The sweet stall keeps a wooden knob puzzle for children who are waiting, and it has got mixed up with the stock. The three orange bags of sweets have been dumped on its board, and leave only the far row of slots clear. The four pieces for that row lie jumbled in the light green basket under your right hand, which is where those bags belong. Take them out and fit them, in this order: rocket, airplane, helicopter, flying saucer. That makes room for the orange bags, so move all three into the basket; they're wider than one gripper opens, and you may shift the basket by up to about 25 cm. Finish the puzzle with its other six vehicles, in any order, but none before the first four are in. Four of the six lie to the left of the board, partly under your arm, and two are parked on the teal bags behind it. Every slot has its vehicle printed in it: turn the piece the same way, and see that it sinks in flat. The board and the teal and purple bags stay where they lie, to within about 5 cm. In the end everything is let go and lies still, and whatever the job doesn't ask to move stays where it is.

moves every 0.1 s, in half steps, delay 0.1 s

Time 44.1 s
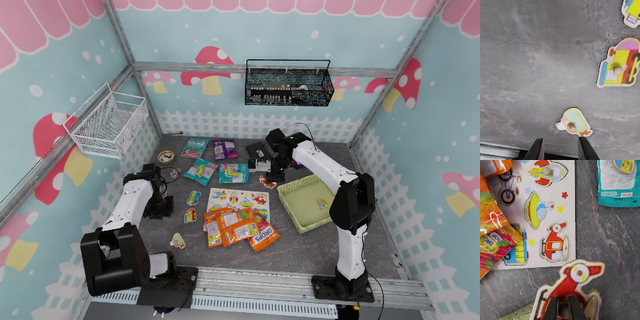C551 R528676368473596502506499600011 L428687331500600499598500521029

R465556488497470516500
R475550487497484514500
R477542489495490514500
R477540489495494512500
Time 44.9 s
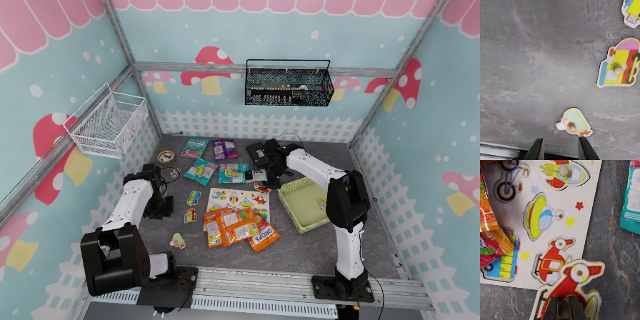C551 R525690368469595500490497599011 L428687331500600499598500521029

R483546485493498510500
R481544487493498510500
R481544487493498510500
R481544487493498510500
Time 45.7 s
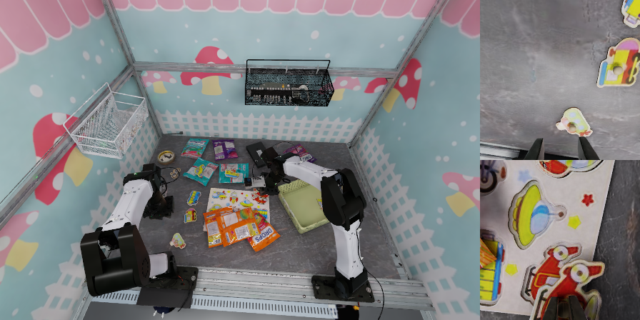C551 R525701368469595500490496599011 L428687331500600499598500521029

R485518483491498511500
R485510483491498511500
R485510481490498509500
R487510479490498509500
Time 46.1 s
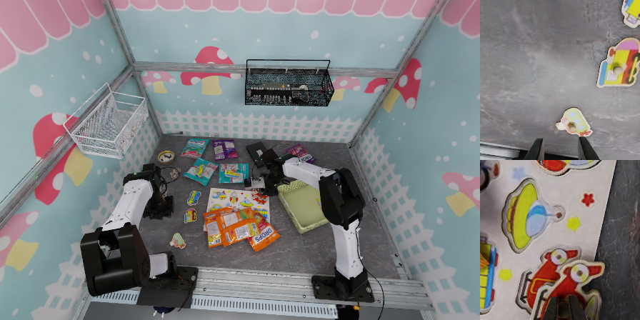C551 R524702369468595501490496599011 L428687331500600499598500521029

R487510479488498509500
R489508481490498507500
R491504486492498506500
R495502490
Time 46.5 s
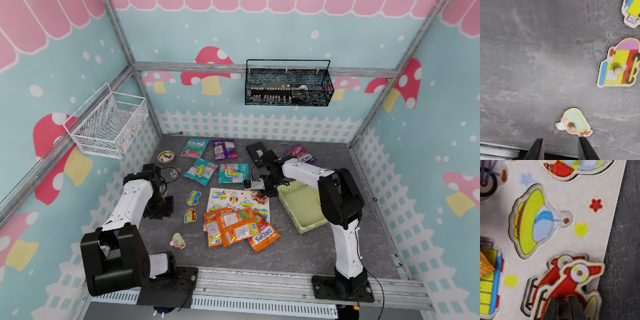C551 R523703367466594498489498599011 L428687331500600499598500521029

R498500494
hold
hold
hold
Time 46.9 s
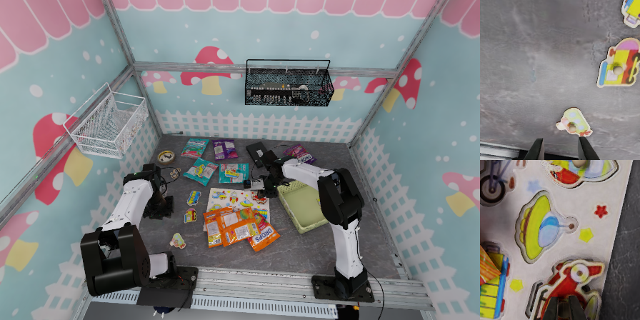C551 R522703366464593496489500599011 L428687331500600499598500521029

hold
R502500498504500496500
R502502494506500496500
R502502494508498494500
R502496500510500495500
R501486510512500497500
R501486510510500497500
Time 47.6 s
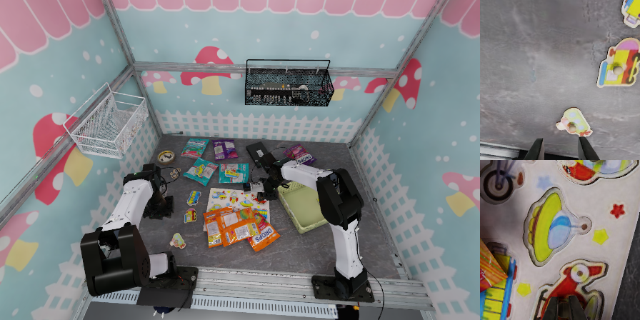C551 R522705364465594495487501599011 L428687331500600499598500521029

R501486510510500497500
R501486510510502497500
R501488510508502498500
R501488510506502500500
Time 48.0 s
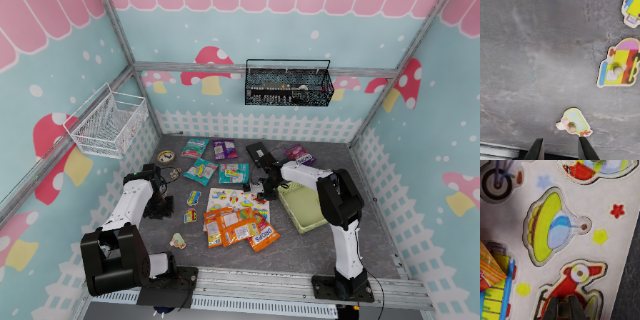C551 R522705364467594496487499599011 L428687331500600499598500521029

R500488508
R500488506
R500490504
R500492502
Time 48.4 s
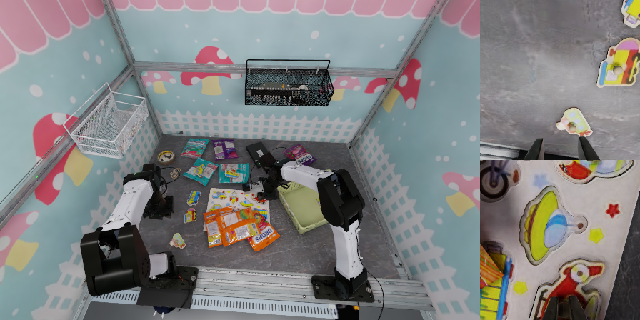C551 R522705364467594498487497599011 L428687331500600499598500521029

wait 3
R500504500
R500508498
R500512496496500498500
R502518494
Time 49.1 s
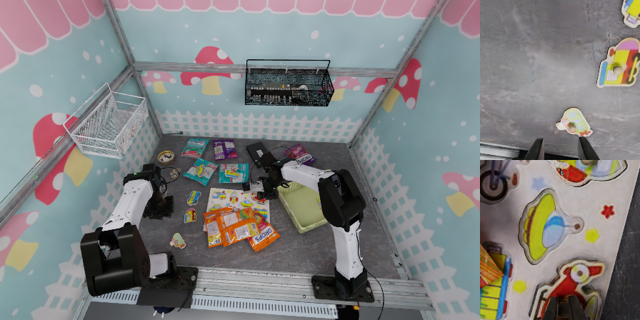C551 R522704365467594499488496599011 L428687331500600499598500521029

R502518494494500498500
R504522494494500498500
R504522494494500498500
R502520494494500498500
R502522494494500498500
R502522494494500498500
R502520494494500498500
R502518494494500498500
R500514494
R500506496
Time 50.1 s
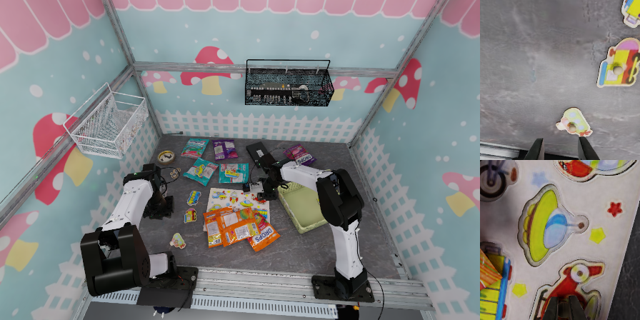C551 R523706364468595497488498599011 L428687331500600499598500521029

R500504498
hold
hold
hold
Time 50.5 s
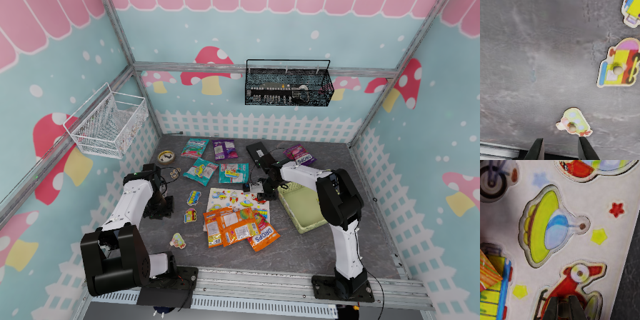C551 R522706364467594497488499599011 L428687331500600499598500521029

hold
hold
R502502500500500498514
R502502500500500498514
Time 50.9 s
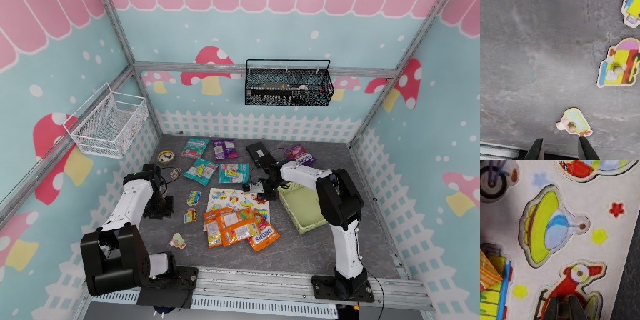C551 R522706364467594497488499599013 L428687331500600499598500521029

R502502500500500498510
R504502498
R504502498
R504502498
R504474498
R504448498
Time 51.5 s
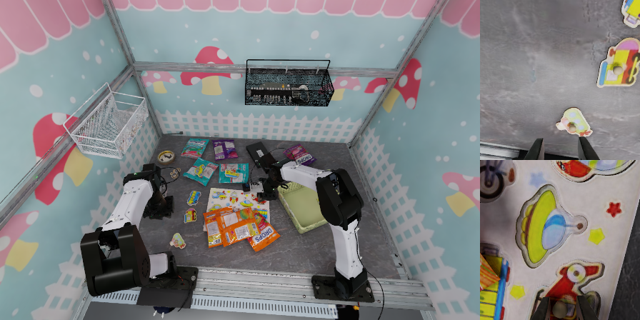C551 R522706364467594497488499599024 L428687331500600499598500521029

R502416498
R496386506
R496344508508500504500
R498310504508500504500
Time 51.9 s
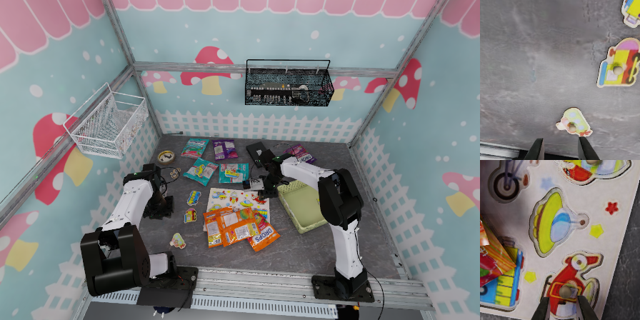C551 R523698364470595493488504599024 L428687331500600499598500521029

R524298497512500499500
R551304489512498495500
R607384474513496483500
R649456472517494473500
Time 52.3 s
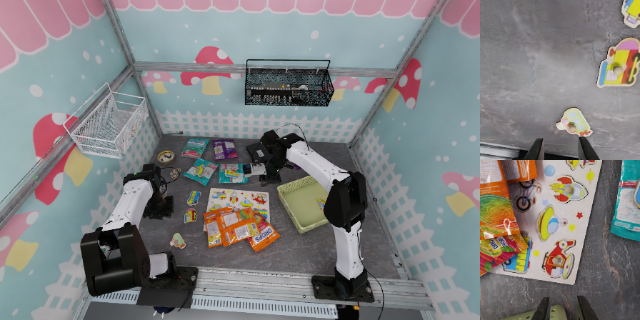C551 R524674366470595498488499599024 L428687331500600499598500521029

R677512470520490467500
R673530484526486466500
R661528505536482468500
R655526517540480470500
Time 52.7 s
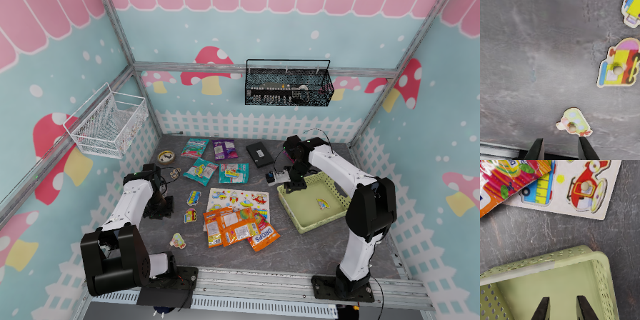C551 R552679358487599496489502599024 L428687331500600499598500521029

R656526523542480470500
R658526527542480468500
R656528527542480466500
R654526529542478464500
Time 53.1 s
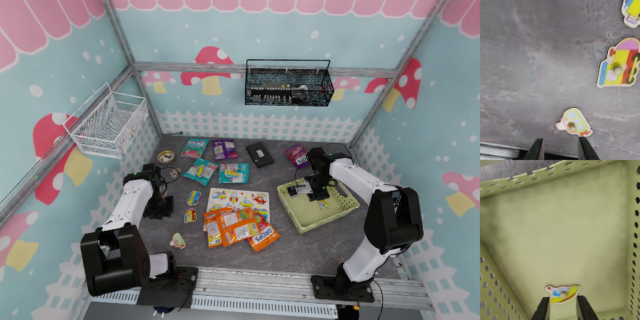C551 R578689355503600504485496599024 L428687331500600499598500521029

R610524534536480472500
R570520540533482478500
R531502544529484486500
R512488539524486493500
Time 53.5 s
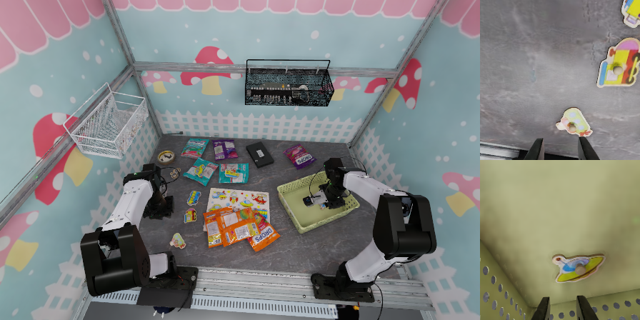C551 R596698355514598513478490597024 L428687331500600499598500521029

R506478534520490495500
R503478526516494495500
R503478520514496495500
R505478518514496497500
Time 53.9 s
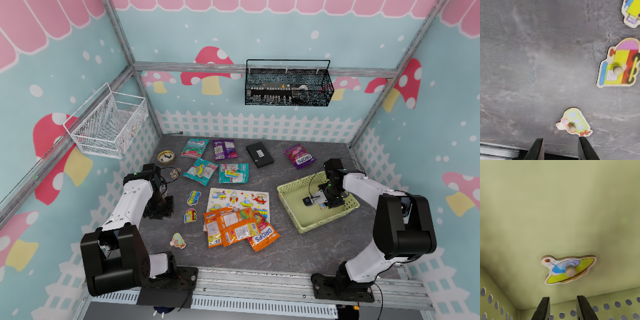C551 R596698357515597517475487596024 L428687331500600499598500521029

R505480516512496497500
R503484510510498497500
R500490504
hold
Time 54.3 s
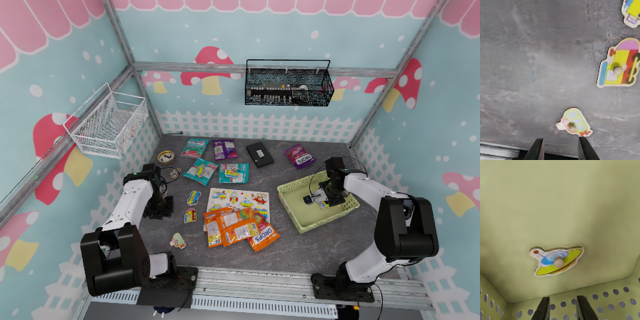C551 R596695359515596522474482595024 L428687331500600499598500521029

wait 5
R498516502492504500500
R496530504484508499500
R496546506476510499500
R494552508474510497500
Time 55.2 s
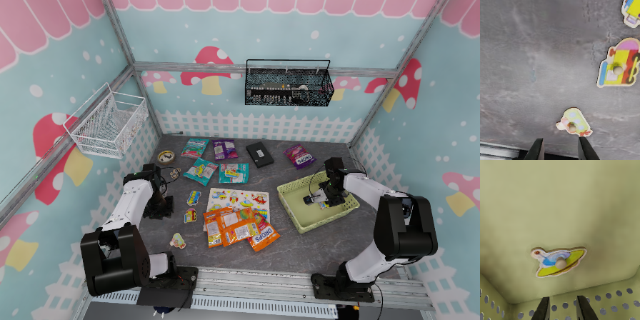C551 R597699360517597517475487596024 L428687331500600499598500521029

R494544504478508499500
R494536500482506499500
R496524500486504501500
R496518500488504501500
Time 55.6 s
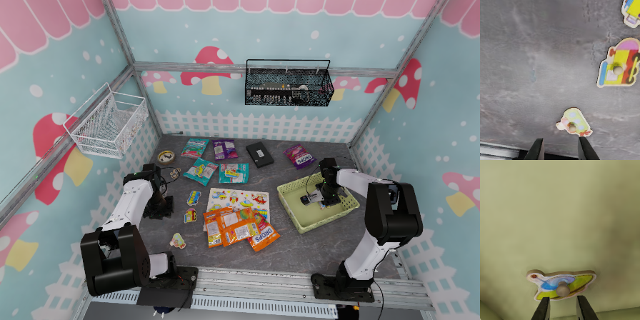C551 R597704360517598509478495597024 L428687331500600499598500521029

R496512500492502500500
R496510500494502500500
R496508498494502500500
R496508498494502500500
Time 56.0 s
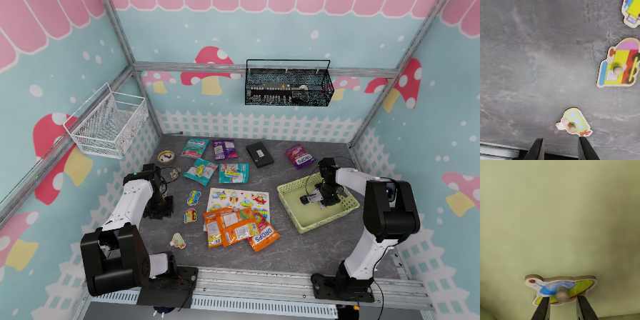C551 R597705360517598508478496598024 L428687331500600499598500521029

R496508498494502500500
R496508498494502500500
R496508498
R496504498
hold
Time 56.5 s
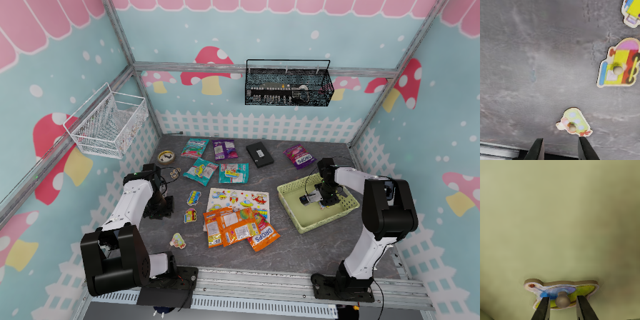C551 R596706360517598505479498598024 L428687331500600499598500521029

hold
hold
hold
hold
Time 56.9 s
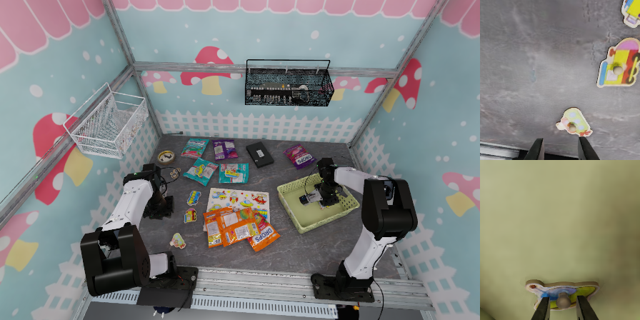C551 R596706360517598505479499598024 L428687331500600499598500521029

R500504500
R500508500498498500500
R500506500
R500504500
R500502500500500500495
R500504500500500500495
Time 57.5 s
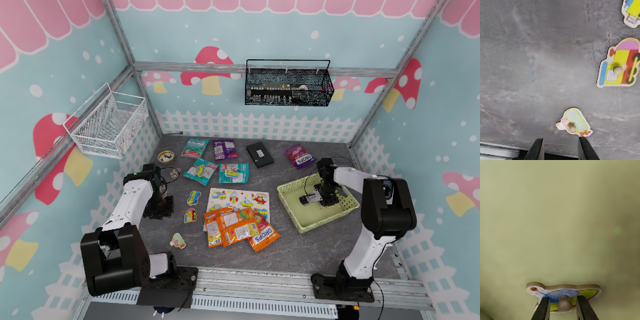C551 R596706360517598504479500598023 L428687331500600499598500521029

R500504500500500500492
R500504500500500500492
R500502500500498500492
R500504498498500500494
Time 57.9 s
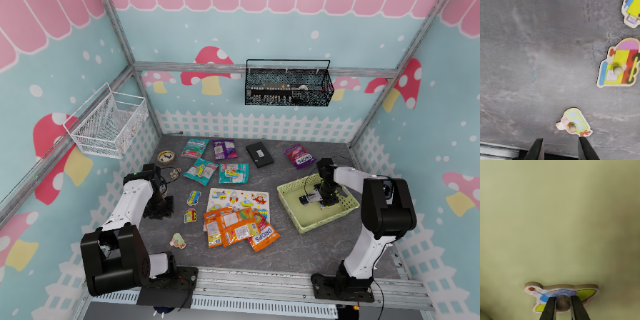C551 R596706360518598504479500598012 L428687331500600499598500521029

R498504500500500500495
R498502500500500500495
R498502500500500500495
R500502500500500500506
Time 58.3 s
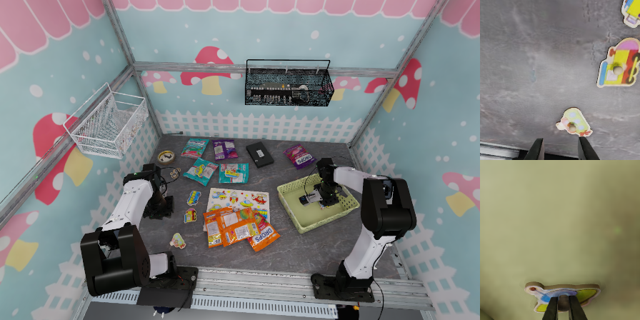C551 R596706360518598504479500598011 L428687331500600499598500521029

R500478500
R500454500
R498406500
R496366500502502502500
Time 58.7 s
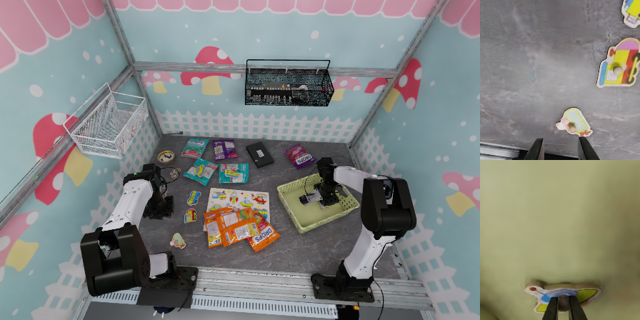C551 R596705360518598503479501598011 L428687331500600499598500521029

R454352509513532511500
R412358509521562519500
R368396509524590533500
R348428511524612543500
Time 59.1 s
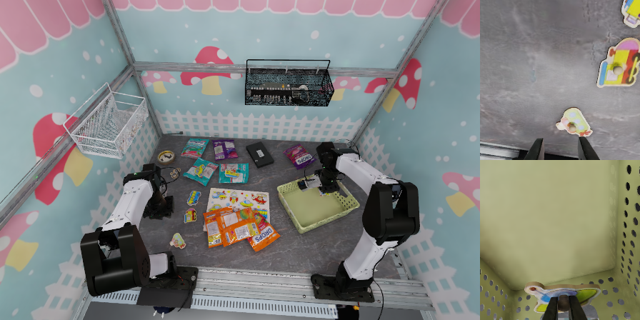C551 R585684367514598511497489599011 L428687331500600499598500521029

R345446515521628551500
R345450525519636555500
R345462525511640553500
R349474519503642554500
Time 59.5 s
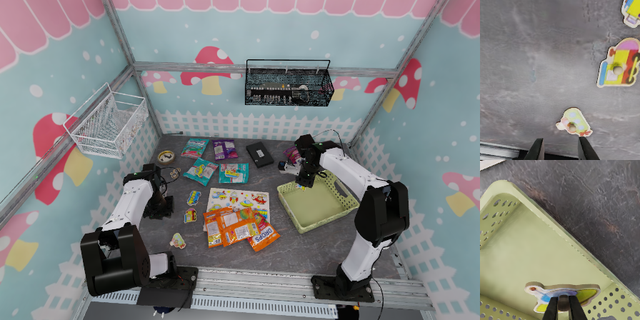C551 R563678370502598518546484587011 L428687331500600499598500521029

R354488506491644549500
R362494496481646545500
R369504483470646536500
R376514469462646528500
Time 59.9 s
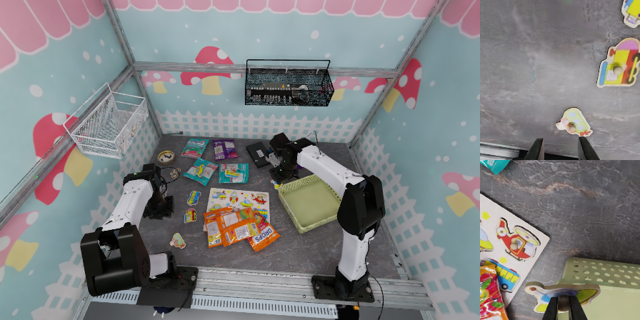C551 R536679371492599515594502535011 L428687331500600499598500521029

R383522456455644519500
R389526448449644511500
R403536449450632505500
R415544451454622499500
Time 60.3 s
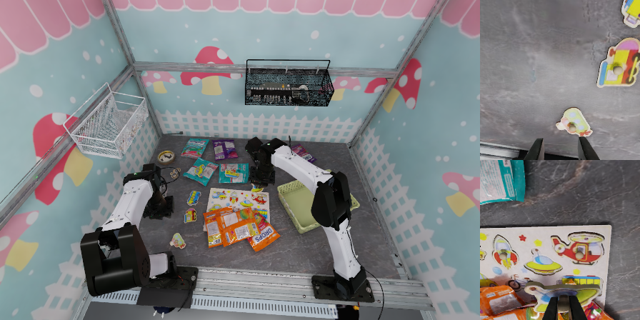C551 R518685366490599501597510479011 L428687331500600499598500521029

R450546461464590496500
R472544474476564497500
R493532486488538499500
R500528498496522500500
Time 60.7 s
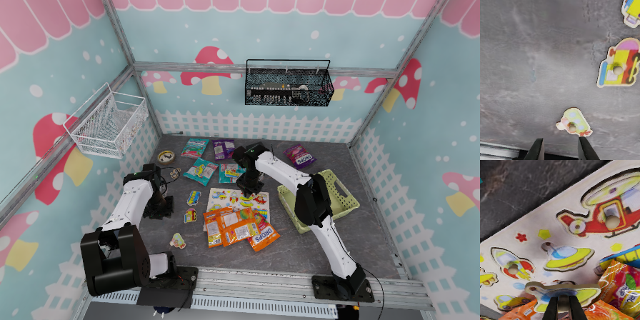C551 R509695360490599488580501440011 L428687331500600499598500521029

R498528504500512502500
R496528506502508504500
R496528506502506504500
R496528506502504504500
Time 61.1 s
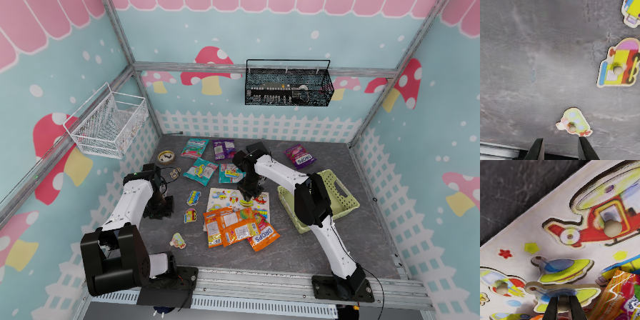C551 R509702359490598486576498435011 L428687331500600499598500521029

R496516508
R498508508
R498502506
R500500504
